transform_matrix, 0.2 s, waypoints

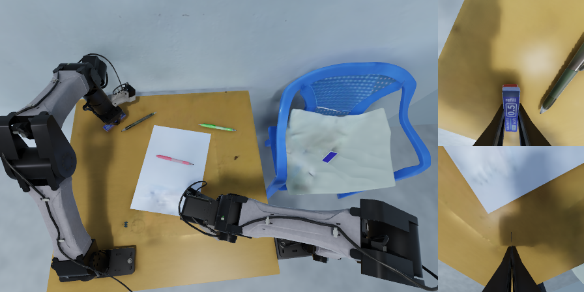R 97 -33 41, 8 7 -99, 76 -65 2, 2. L 458 301 12, 0 0 -100, -72 -70 0, 20. Camera 59 -4 729, 36 -8 -93, -9 -99 5
right matrix: 0.642 0.762 0.083 0.097 0.759 -0.647 0.073 -0.033 0.109 0.016 -0.994 0.041; gripper: 0.002
left matrix: 0.696 -0.718 -0.003 0.458 -0.718 -0.696 0.004 0.301 -0.005 -0.001 -1.000 0.012; gripper: 0.020

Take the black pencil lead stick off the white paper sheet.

right matrix: 0.700 0.700 0.138 0.097 0.689 -0.714 0.124 -0.035 0.185 0.008 -0.983 0.026; gripper: 0.000
left matrix: 0.693 -0.721 -0.014 0.457 -0.721 -0.693 0.003 0.301 -0.012 0.008 -1.000 0.008; gripper: 0.018
